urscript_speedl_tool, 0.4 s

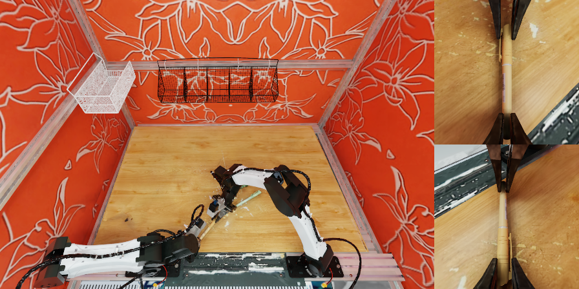R -15 858 304, -48 60 -64, -78 3 62, 16. L -85 850 215, 46 79 41, 77 -12 -63, 9. Camera 877, -1 77 64, 100 1 0

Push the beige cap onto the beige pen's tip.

speedl(in_tool([-0.016, -0.001, 0.009, 0.01, -0.01, -0.01]), a=5) # right
rq_move(255) # right
speedl(in_tool([-0.012, 0.000, 0.013, -0.01, 0.00, 0.02]), a=5) # left
rq_move(255) # left
